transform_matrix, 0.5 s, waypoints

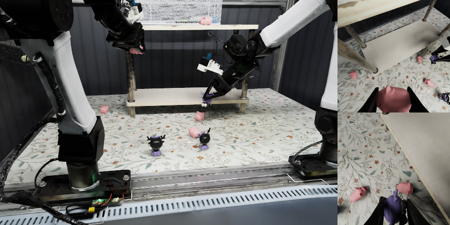R 331 -69 111, 29 64 -71, 88 -47 -6, 35. L 335 177 276, 62 -42 -66, -54 -84 2, 44. Camera -445 175 364, 92 -12 -37, -13 -99 0
right matrix: 0.370 0.882 0.293 0.331 0.605 -0.468 0.644 -0.069 0.705 -0.062 -0.706 0.111; gripper: 0.035
left matrix: 0.562 -0.545 0.622 0.335 -0.347 -0.838 -0.420 0.177 0.750 0.020 -0.661 0.276; gripper: 0.044

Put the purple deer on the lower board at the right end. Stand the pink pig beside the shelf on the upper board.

right matrix: 0.486 0.679 0.550 0.370 0.448 -0.734 0.510 -0.091 0.750 -0.001 -0.661 0.138; gripper: 0.030
left matrix: 0.594 -0.298 0.747 0.354 -0.182 -0.955 -0.236 0.161 0.783 0.004 -0.622 0.348; gripper: 0.039
